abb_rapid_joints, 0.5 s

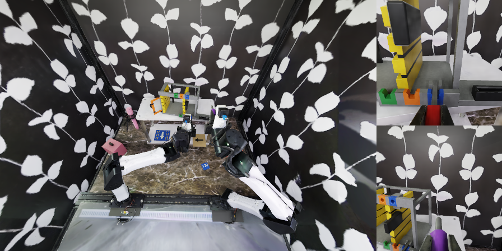R joints 48 57 77 -8 42 -8, 275 -171 518, 99 10 14, 10 -100 0, 18. L joints -62 101 83 21 -51 1, 360 -64 367, 99 -16 2, -16 -99 2, 14. Camera -125 -57 908, 64 0 -77, 2 -100 2
T_ROB_R: MoveAbsJ [48.4,56.9,77.0,-8.5,41.8,-8.2], vmax, fine, tool0;
T_ROB_R: g_MoveTo 17.6;
T_ROB_L: MoveAbsJ [-61.6,100.9,82.9,20.8,-51.4,1.4], vmax, fine, tool0;
T_ROB_L: g_MoveTo 14.2;

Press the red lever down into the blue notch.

T_ROB_R: g_MoveTo 0.0;
T_ROB_L: MoveAbsJ [-61.8,100.6,82.3,19.2,-51.5,1.2], vmax, fine, tool0;
T_ROB_L: g_MoveTo 12.2;
